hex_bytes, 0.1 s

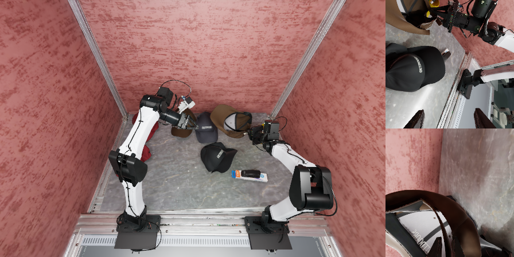R 343 714 569, -22 56 80, 17 83 -54, 8. L 13 551 459, 86 51 -7, 37 -70 -61, 50. Camera 890, 1 77 63, 100 -1 0

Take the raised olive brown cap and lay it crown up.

78C8097BF8AA79C79EFFF800800800800800800713
